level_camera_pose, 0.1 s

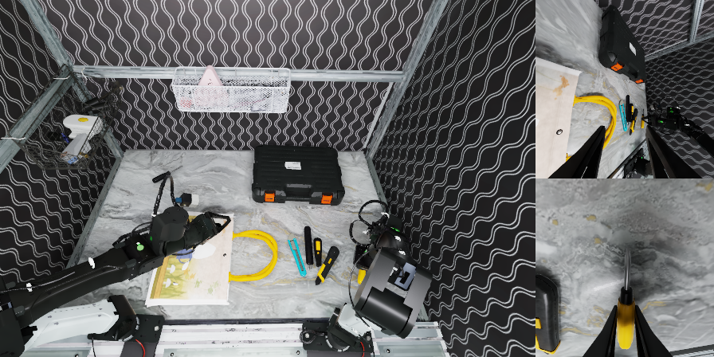R 343 871 328, 2 100 7, 94 1 -34, 20. L -121 698 393, 65 45 61, 58 -81 -2, 49. Camera 893, 2 78 63, 100 -3 0
R586718332502600507594501466020 L470674348565545561558419498049

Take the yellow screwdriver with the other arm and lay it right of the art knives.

R587719332503600507594500466008 L470674348565545561558419498050
